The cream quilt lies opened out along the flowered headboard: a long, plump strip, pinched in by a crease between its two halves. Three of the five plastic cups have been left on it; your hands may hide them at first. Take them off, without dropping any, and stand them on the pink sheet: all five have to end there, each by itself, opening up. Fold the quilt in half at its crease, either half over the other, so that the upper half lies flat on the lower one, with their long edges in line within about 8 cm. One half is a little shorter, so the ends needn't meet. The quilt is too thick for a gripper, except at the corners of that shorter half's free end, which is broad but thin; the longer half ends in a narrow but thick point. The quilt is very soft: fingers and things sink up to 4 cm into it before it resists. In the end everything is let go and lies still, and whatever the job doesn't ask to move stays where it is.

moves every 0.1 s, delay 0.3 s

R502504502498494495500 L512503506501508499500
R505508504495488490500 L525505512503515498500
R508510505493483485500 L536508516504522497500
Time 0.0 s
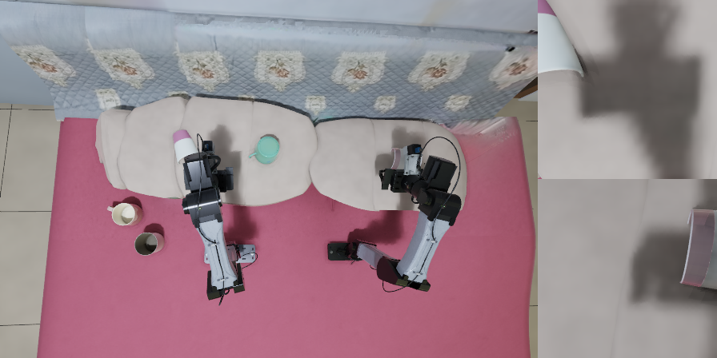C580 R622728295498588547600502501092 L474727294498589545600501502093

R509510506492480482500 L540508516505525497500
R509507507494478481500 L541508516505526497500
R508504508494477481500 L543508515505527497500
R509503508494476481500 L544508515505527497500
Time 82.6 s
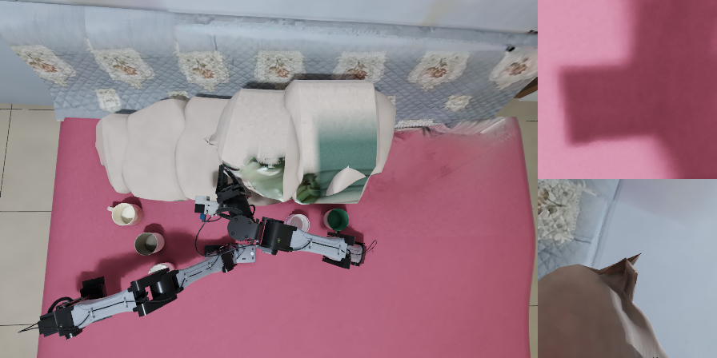C580 R482696291463510592468405497024 L377784192492599508478490597092

R464550499496495498490
R464553500496496500490
R463557501497496500490
R472552503496498498490
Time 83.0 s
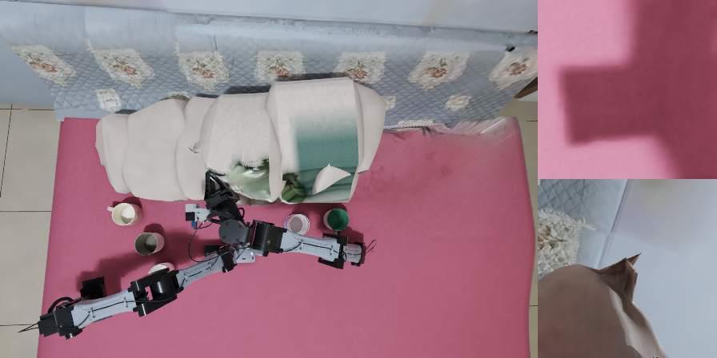C580 R473701287454509588470405494024 L377784192492599508478490597092

R473555505497499498490
R475553508498502501490
R475555511498503502490
R483551513497505499490
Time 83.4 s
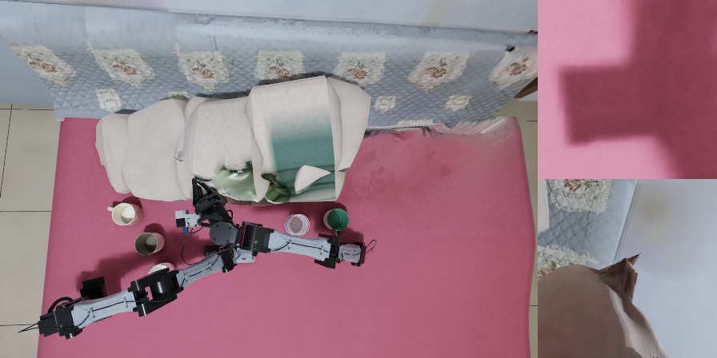C580 R462711284446508584473404492024 L377784192492599508478490597092

R484554517498506501490
R481557521497506506490
R477567523496505507490
R481566521495505503490
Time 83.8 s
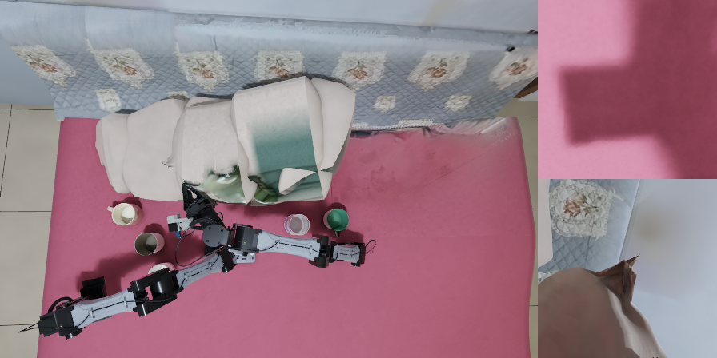C580 R455717282443503582478403488024 L377784192492599508478490597092

R483569522494505502490
R486566524493505505490
R488562525493506507490
R490563526492507507490
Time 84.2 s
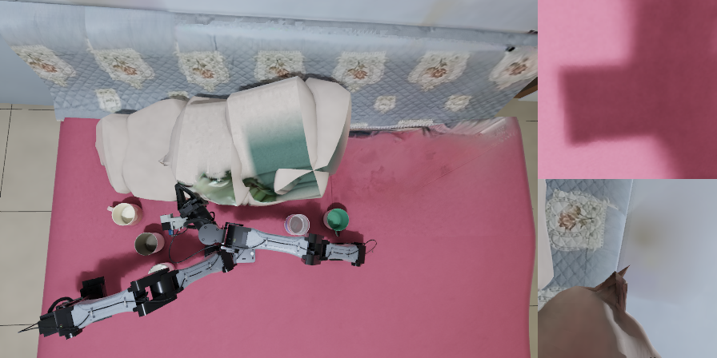C580 R447728283441498581482403485021 L377784192492599508478490597092

R492564527491507506490
R496560528490507505490
R499556528490507506490
R505543528490508507495
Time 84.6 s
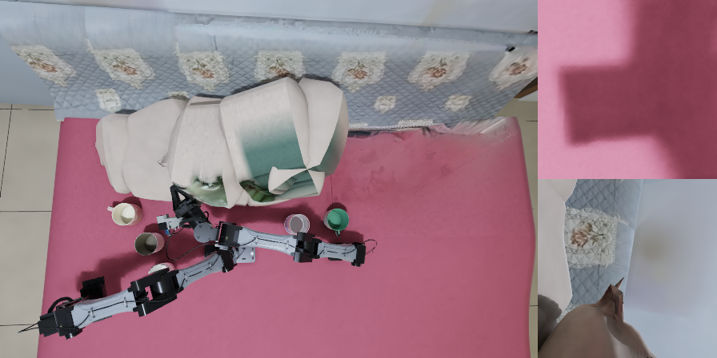C580 R441740283439496580485403484018 L377784192492599508478490597092

R509531527491509507500
R512522526491510508540
R513521527491510508540
R513523527491511507540
